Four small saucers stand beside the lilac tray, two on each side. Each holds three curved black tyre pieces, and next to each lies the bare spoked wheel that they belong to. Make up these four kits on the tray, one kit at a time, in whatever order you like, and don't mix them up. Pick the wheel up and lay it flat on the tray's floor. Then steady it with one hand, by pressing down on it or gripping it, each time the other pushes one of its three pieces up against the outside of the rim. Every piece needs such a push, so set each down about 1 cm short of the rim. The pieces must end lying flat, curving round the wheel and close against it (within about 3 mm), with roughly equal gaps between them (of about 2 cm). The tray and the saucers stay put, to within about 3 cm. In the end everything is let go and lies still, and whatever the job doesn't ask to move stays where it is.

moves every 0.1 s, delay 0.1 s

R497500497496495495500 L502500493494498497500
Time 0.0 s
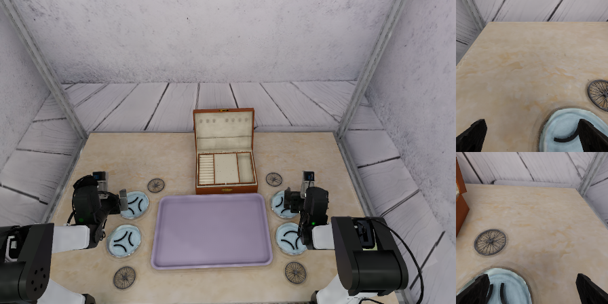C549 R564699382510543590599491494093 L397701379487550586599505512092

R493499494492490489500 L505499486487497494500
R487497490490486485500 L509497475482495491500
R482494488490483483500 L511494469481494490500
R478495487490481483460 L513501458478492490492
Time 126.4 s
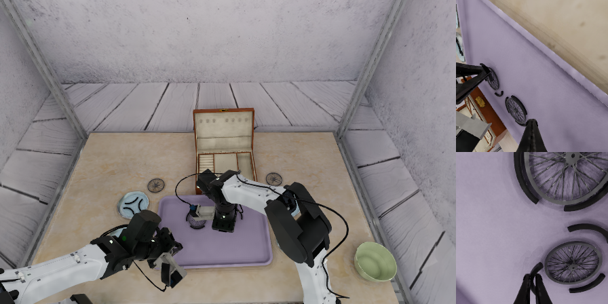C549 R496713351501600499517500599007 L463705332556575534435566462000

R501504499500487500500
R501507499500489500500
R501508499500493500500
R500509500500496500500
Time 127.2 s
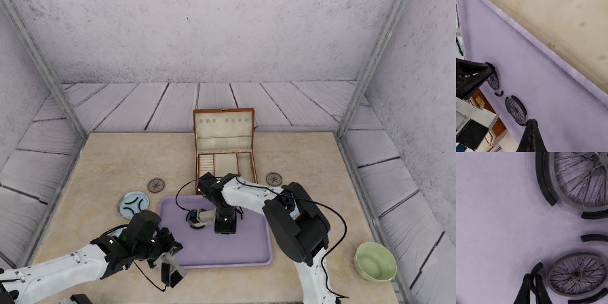C549 R497716350502600499504501600007 L463705332556575534435566462000

hold
R500501499
R501502499
hold
R501502500500500500506
R500502500500500500506
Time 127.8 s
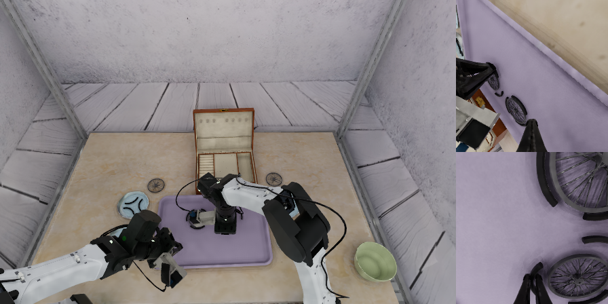C549 R497717350501600499504500600008 L463705332556575535435566462000

R498491502501500501505
R496480504502500502500
R499478502501500501500
R500476500500500500500
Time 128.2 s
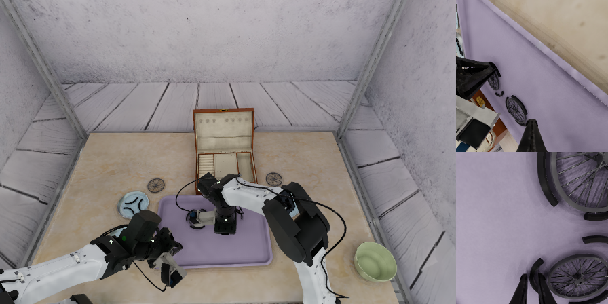C549 R497716350502600499504501600013 L463705332556575535435566462000

R501476501501506504500
R501476502502513508500
R502475507503519513500
R504476511503522516500
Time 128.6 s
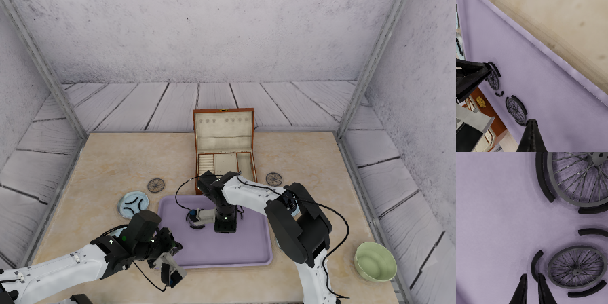C549 R497713350501600499507501600013 L463705332556575535435566462000

R506480517503524517488
R505482519502524518488
R504484519502524519500
R502484520502523520500
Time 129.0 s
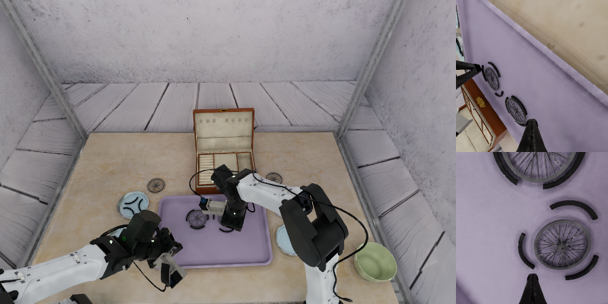C549 R502711353490599501529502596000 L463705332556575534435566462000

R502484521501523520500 L507499506
R501484523501522521500 L514498512
R501484522501522520500 L525497522
R501484521500521520500 L535492532
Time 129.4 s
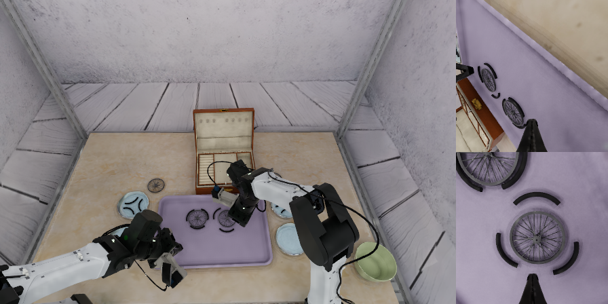C549 R506711358477597503549509587000 L464707333555577532434564460000

R497482517501516517500 L533489531503499497500
R497482517501514517500 L534489532504498497500
R498483516501514517500 L534492532503498498500
R500483516500514516500 L535494533503498499500
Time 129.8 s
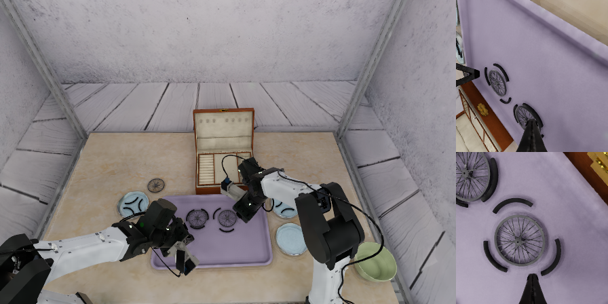C549 R508712362467594505561518577000 L473706340556577531434564461000

R501484517500515516500 L536494535503497499500
R500484518500515517500 L536494536503497499500
R500485517500514516500 L534495534503497499500
R500488516499514516500 L534498534503497499500
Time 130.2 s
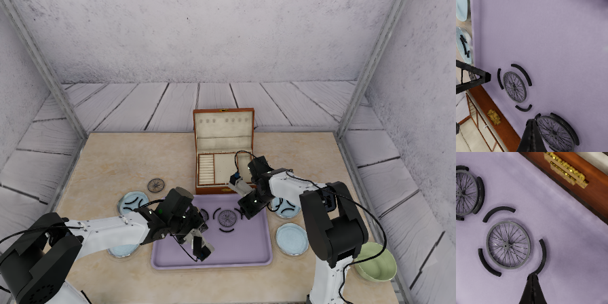C549 R510712365458590507569527567000 L483705350556576531434565461000

R498490515499513516500 L532500531502497500500
R497493512498512515500 L531502529
R496494510499509513500 L522501522
R495496509500506510500 L517506516
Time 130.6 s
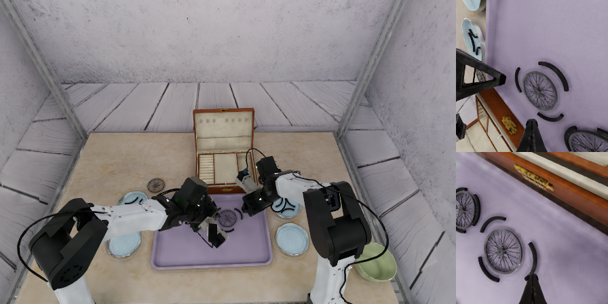C549 R512712368450586510574536557000 L493705359557575533435566462000

R495498507501504507500 L513511513500498502500
R496499506501502506500 L513513513500498502500
R497499506501502505500 L512512512
R498498506501502505500 L511509511
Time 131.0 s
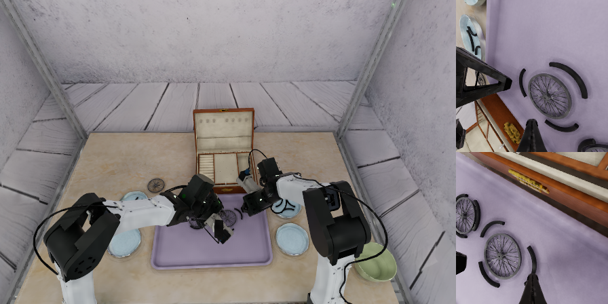C549 R511713368447584511574539555000 L496707362557576532435565462000

R498498505501502504500 L510508510
R498498505501502504500 L508509508502498500500
R498498505501501504500 L507509507502497500500
R498499505501501504500 L507509507502497500500
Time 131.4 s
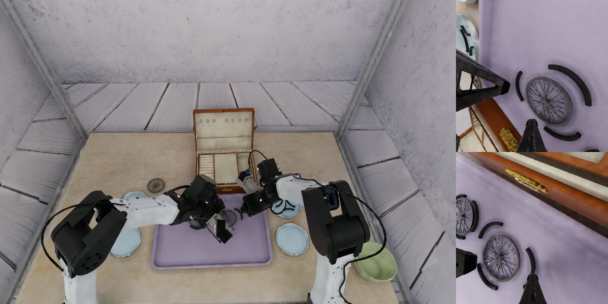C549 R511714369447584512574539555000 L497710363556576531434565461000

R498498505501501504500 L506509507502498500500
R498496505501501504500 L505508506
R498495505501501504500 L504506506502498500500
R498495504501501504500 L505504505502498500500
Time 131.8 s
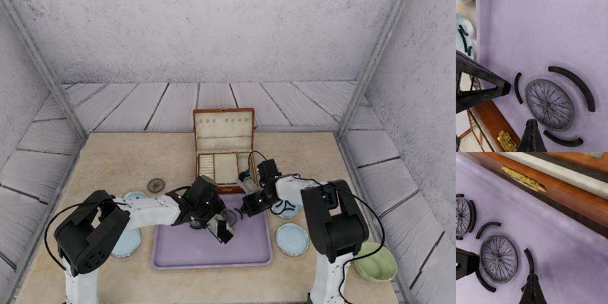C549 R511715369447584511574539555000 L498711363557576532435565461000

R499495504501501504500 L504505505
R499496503501501503500 L504505505
R499497502 L503505504
L503502503
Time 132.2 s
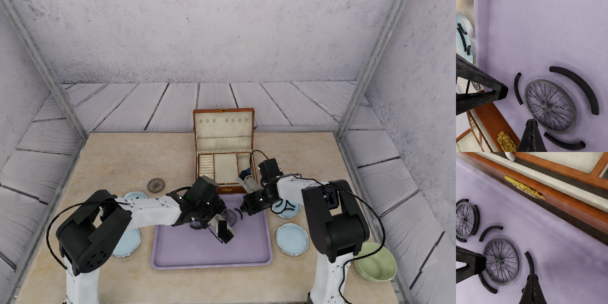C549 R511714370444582513573541554000 L498712363556576533435565461000

L503498503
L502497503
L501497502
L501498502
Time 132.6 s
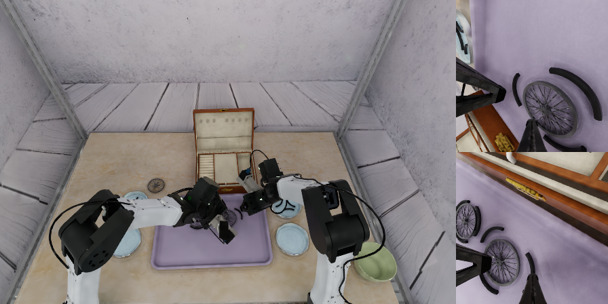C549 R510714370444582513573542554000 L498713364556576534435565461000

hold
hold
hold
hold
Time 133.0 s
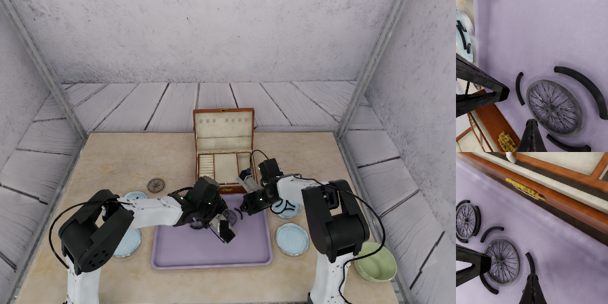C549 R510714370444582513573542554000 L499712364556576534435566461000

hold
R503503502 L503505497
R505507505 L506510496
R505510505 L505509496
R503512503 L503505498
R501511501 L500500500
R500508500 L499499501
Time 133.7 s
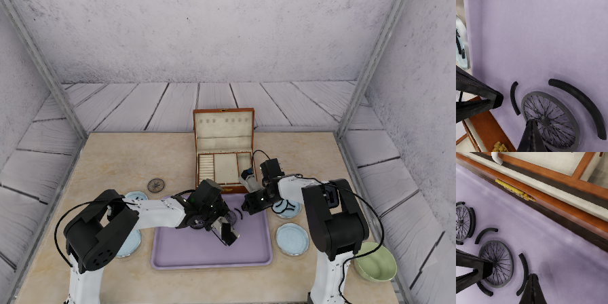C549 R512715371444582514574542553000 L500715363556576533435565461000

R500507500 L499500500
R500507500
R500507500 L496505497500499501500
R500507499 L492509494499499502500
